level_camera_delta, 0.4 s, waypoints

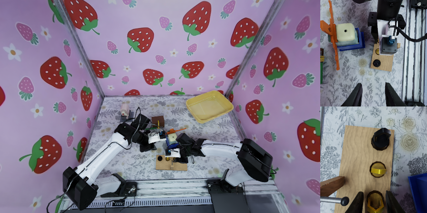R 93 868 291, -51 86 -1, -5 -1 100, 33. L -33 710 307, 52 85 6, 12 0 -99, 33. Camera 911, 0 77 64, 100 0 0

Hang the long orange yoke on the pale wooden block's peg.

R501475510503503505500 L488509486497500502499
